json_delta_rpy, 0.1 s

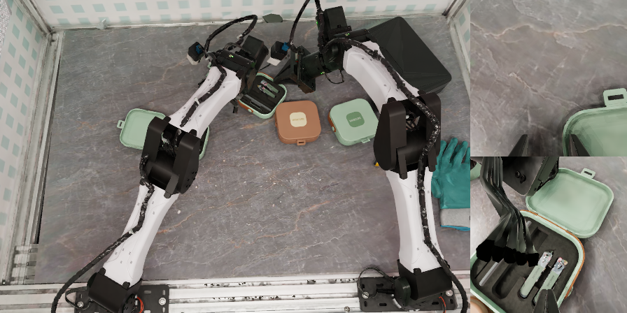R 516 -65 51, 8 74 -67, 100 -10 2, 0. L 527 120 18, 44 48 -76, 70 -71 -4, 35. Camera -20 47 880, 37 1 -93, -3 -100 -2

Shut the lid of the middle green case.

{"right": {"position": {"x": -0.3, "y": 0.1, "z": 0.2}}, "left": {"grip": 0.39}}
